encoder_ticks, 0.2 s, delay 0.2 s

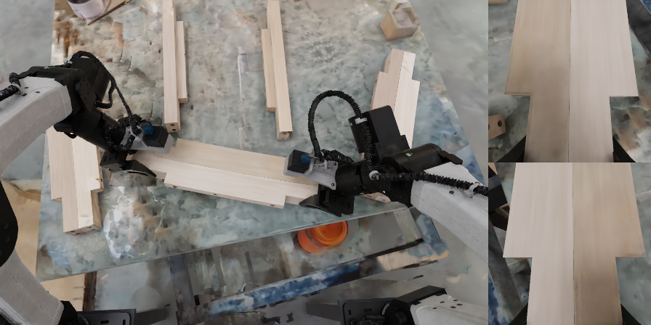R joints 16 81 45 -37 -31 -55, 243 -142 81, 10 56 -82, 97 -23 -4, 56. L joints -7 113 79 -64 38 99, 317 160 73, -18 -60 -78, -97 24 4, 56. Camera 56 6 723, 36 -4 -93, -4 -100 3
2230,2970,2565,1625,1700,1421,56,1972,3339,2945,1325,2483,3180,56

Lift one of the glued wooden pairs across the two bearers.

2228,2938,2583,1603,1690,1423,44,1973,3296,2975,1276,2469,3173,44
